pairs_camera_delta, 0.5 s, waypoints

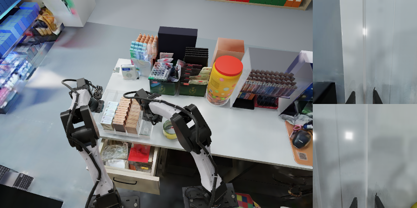R -12 82 992, 8 33 94, 99 12 -12, 19. L -326 35 1040, 7 34 94, 99 12 -12, 19. Camera 889, -3 -57 -82

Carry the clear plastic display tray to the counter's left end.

R: position x=-3 y=-40 z=-63 rotation rx=+2.3 ry=+0.9 rz=-0.7 grip=+1 | L: position x=-3 y=-43 z=-59 rotation rx=+3.1 ry=+1.0 rz=-0.2 grip=+1
